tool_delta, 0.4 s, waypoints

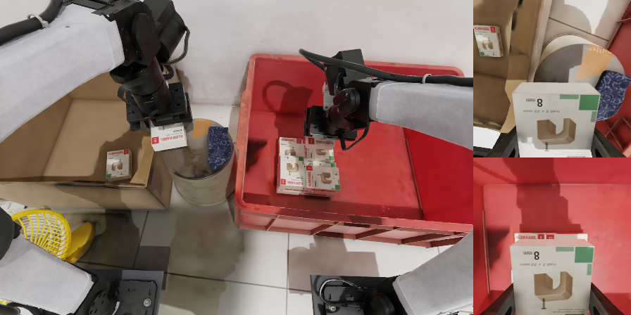R 210 545 331, 2 94 33, 100 1 -8, 65. L -141 445 279, 0 100 6, 98 -1 20, 65. Camera 730, 0 90 43, 100 0 0

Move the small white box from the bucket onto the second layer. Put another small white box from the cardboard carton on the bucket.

R489544544499494500488 L500518516499502496488
